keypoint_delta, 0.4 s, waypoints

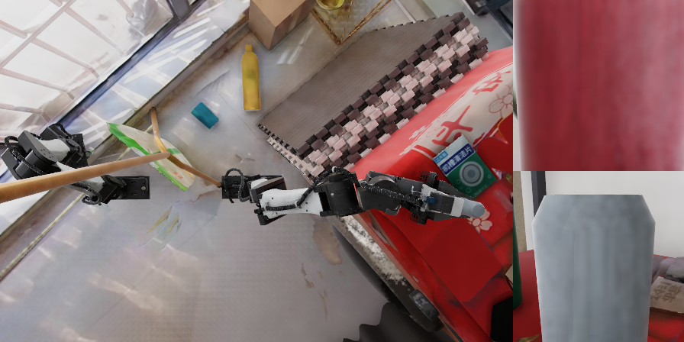R 432 780 -126, 96 -18 -21, -22 -1 -98, 31. L -611 1558 -53, -24 96 -15, -22 9 97, 93. Camera 852, 3 100 -7, 100 -3 0

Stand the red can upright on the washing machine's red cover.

R500500500493500470507500530 L487488488492489518490512526
